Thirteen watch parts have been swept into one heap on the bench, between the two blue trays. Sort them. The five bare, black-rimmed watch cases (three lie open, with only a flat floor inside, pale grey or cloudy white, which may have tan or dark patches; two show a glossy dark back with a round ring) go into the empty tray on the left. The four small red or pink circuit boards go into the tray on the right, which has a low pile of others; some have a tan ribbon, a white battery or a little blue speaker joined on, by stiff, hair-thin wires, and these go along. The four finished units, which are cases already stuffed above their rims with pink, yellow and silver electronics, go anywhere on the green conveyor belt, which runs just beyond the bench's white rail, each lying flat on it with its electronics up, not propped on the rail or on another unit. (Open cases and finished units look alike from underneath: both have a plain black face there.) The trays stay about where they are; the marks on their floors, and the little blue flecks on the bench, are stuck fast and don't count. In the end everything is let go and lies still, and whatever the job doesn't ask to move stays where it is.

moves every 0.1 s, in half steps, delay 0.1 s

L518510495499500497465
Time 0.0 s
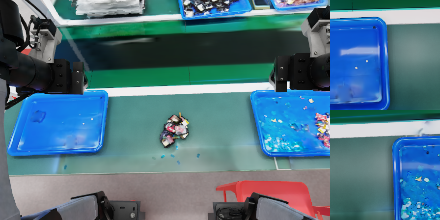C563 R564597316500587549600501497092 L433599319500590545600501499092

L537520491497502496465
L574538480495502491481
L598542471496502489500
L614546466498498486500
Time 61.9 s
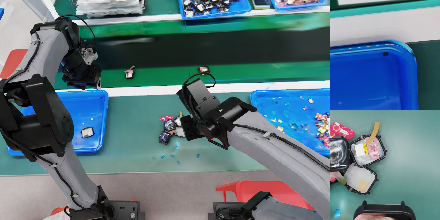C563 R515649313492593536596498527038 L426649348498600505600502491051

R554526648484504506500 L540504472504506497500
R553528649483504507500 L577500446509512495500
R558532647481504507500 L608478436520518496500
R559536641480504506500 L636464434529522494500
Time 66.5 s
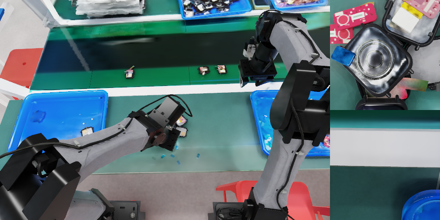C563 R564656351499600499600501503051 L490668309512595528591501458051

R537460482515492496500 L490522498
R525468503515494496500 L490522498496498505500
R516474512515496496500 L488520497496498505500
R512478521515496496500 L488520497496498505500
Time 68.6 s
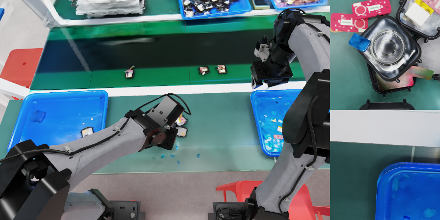C563 R571649345501600505600499507051 L488663308511595530594500467037

R500504500 L485384475505442485500
R500504500 L481410475503450488500
R500504500 L480430477502458492500
R498504499 L482456482500474496500
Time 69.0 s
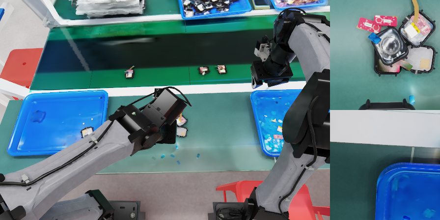C563 R571649345501600505600499507051 L488647306511593536599492491037

R500504500 L488468488501484498500
R500504500 L493474492501492498500
R499504497 L498474495
L502472496
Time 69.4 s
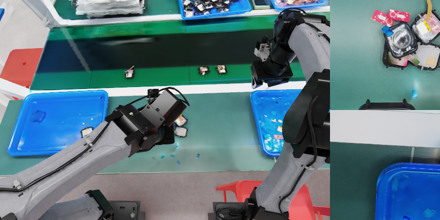C563 R571649345501600505600499507051 L486646304507593535600492501037

R499504497 L503472499
R499504497 L503476499
R499504497 L500486500
R499504497 L499496497
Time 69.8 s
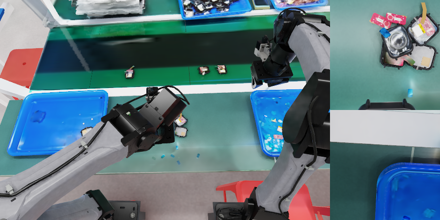C563 R571649345501600505600499507051 L486643304508593537600491501037

R499504497
R499504497
R499504497
R499504497
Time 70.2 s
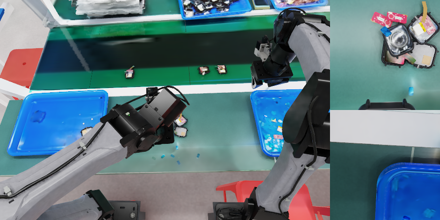C563 R571649345501600505600499507051 L486642304508593537600491501037

R499504497 L481504513497500501500
R499504497 L460508523494498499500
R477504491496496498495 L422516543487494500500
R457506488496490498495 L395524554480494499500
R416508476492482498490 L381532559474498499500
R380502472493474497490 L382540557470504497500
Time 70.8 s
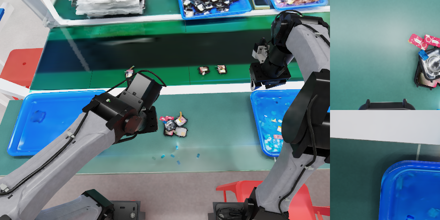C563 R568651344500600502600500510045 L470643313502594535599493513037

R355494469495470497490 L386544558467506495500
R352484467497470496490 L386544558468508493500
R355478464499472497490 L387542561469508492500
R358480459496474498490 L385542560470506493500
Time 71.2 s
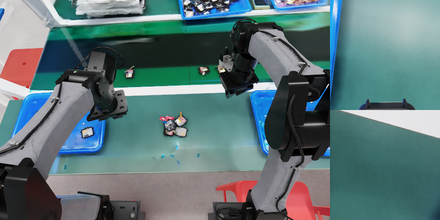C563 R544654340500600496595501530030 L447648325497598522597498523037

R360484451493474497493 L384544558470506493500
R358488445490474498500 L384546553469504492500
R358490445487474498500 L402562542471502491500
R357494452485474499500 L423580527471500491500
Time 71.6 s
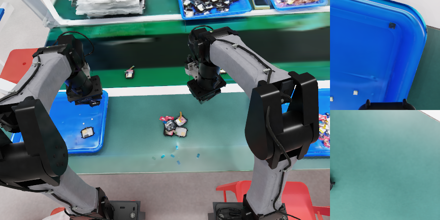C563 R519654335501600496588501548022 L425652339495599511596502527037

R371504454483478499500 L459594503476504491500
R385508452480482499500 L481598493482506491500
R418504454480488499500 L494582488489506490500
R439498460483492499500 L498574490493504492500
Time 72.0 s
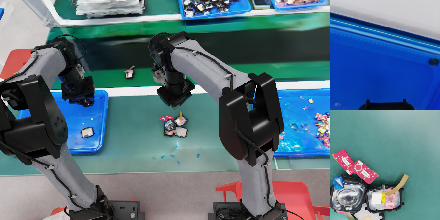C563 R497655331502600493579503561022 L417662342496600502596503527037

R469496467486498498500 L499562488493502492500
R489494472488502497500 L501552485493502492500
R499496475488504497500 L501544483493502492500
R500496478488504497500 L502542481493500492500
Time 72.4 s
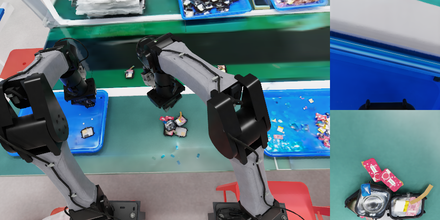C563 R492655329502600491577504564022 L417666343496600503596503527037

R499496479490502498500 L501540480491500491500
R498496481490502498500 L501538480491500491500
R497498483492502498500 L501534483493500492500
R498500486494502499500 L503522488495502493500
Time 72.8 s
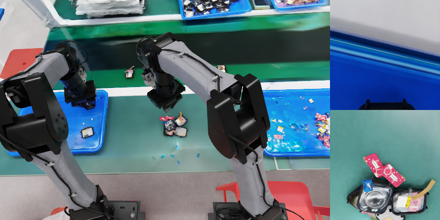C563 R492655328502599489577505563022 L416668342496600502596503527037

R498500490 L506510496
R498500495 L507502503
L505498503
L504498502
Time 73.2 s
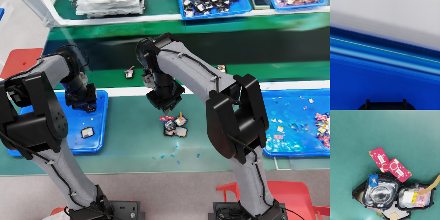C563 R492654326502599486578507562022 L417671341499600499597502526037

hold
hold
hold
hold
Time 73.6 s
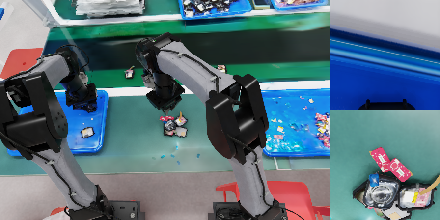C563 R491654326502599486578507562022 L417671341499600500597501526037

R491518500498500499500 L499498502500498500514
R483538499496502498500 L499498502500498500514
R478556496494504499500 L500480500500500500510
R475566497496506500500 L500462500502502501500
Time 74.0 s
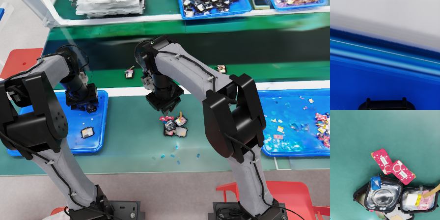C563 R491657325504599484578507562022 L417671341499600500597501526050

R479562501498506504500 L504424500504520502500
R486558502503504504500 L512392499505538503500
R489548504505504504500 L528376498509548504500
R490540506505502504500 L545372495511552505500
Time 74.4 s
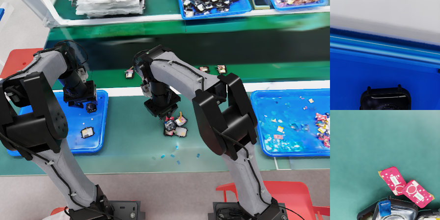C563 R489665323505598480579508560022 L417665342499600500598501518050

R489532508506502505500 L549394490509544504500
R492530507505502504500 L550420488505538503500
R494528504 L535446488501524503500
R493524505 L520460490502514501500
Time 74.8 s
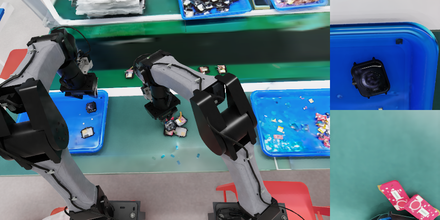C563 R489669323504598481580508560022 L422653342499600504600502498050

R493520505 L513462495504508502500
R496518505 L511464496505506503500
R496516503 L510464498505506503500
R496516503 L511464501507506503500
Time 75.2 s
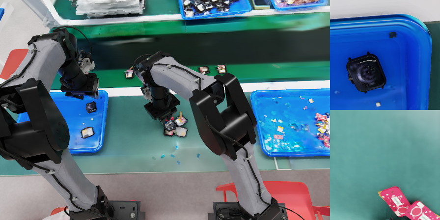C563 R488670323504598481580508559022 L423653341499600502600501495050

R496512503 L509466500508504502500
R496506505 L504476500505502503500
R499502502 L500488500
R500500500
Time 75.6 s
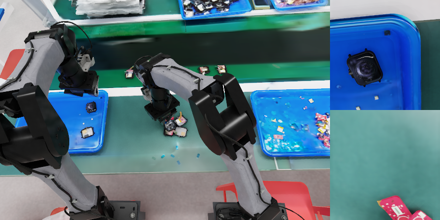C563 R488671324503598482580508559022 L425648341498600506600502493050

L500506500
L498508499
L498508499
L498506499
L498506499
L498506499
L498506499
L498506499
L498506499
R500498500500500500495 L500506500
R500498500500500500495 L500506500
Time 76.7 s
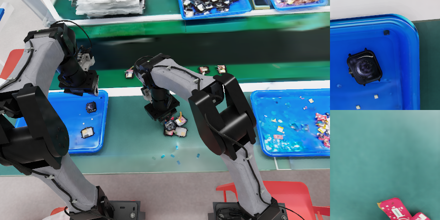C563 R488671324503598482580508559021 L425647341498600506600502493050

R500500500500500500490 L500506500
R500500500500500500492 L500506500
R500500500500500500493 L500506500
R500500500500500500495 L500506500
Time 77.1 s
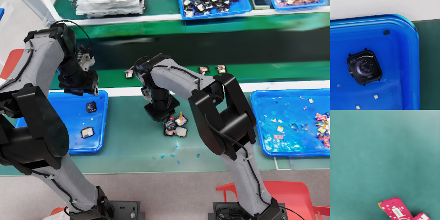C563 R488671324503598482580509559010 L425647341498600506600502493050

R500500500500500500495 L500506500
R500500500500500500495 L500506500
R502500501500500500505 L500506500
R502488501 L500504500
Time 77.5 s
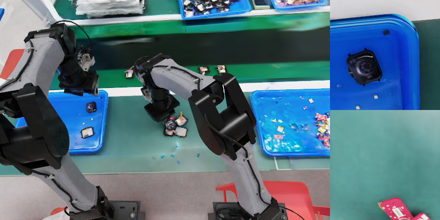C563 R488671324503598482580509559009 L425648341498600506600502493050

R502478501
R504456500504502500500
R507434499507506499500
R522414491521518501500
R535394481538530505500
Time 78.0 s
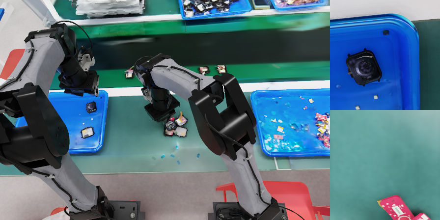C563 R488671323503598482581508558009 L425648341498600505600502493050

R557388469554542508500
R561396478567552512500
R557420492568552515500
R549436504566550516500
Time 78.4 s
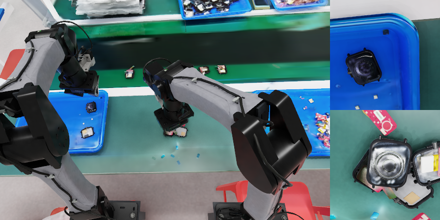C563 R499657312499600498590502543009 L425648341498600505600502493051

R533450518557542516500
R521456526549534514500
R508462535539524512500
R502468537530514507500
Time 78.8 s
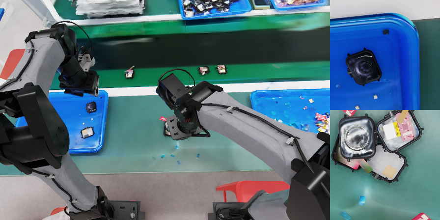C563 R505652307496598517597500526009 L425648341498600505600502493051

R499472535524508505500
R499474530521506503500
R500474529521506503500
R502474528519504502500
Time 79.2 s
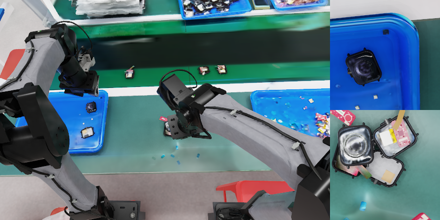C563 R505652309495598521597500523009 L425648341498600505600502493051

R500476522517504501500
R501482516513502502500
R500492509506502501500
R500498504
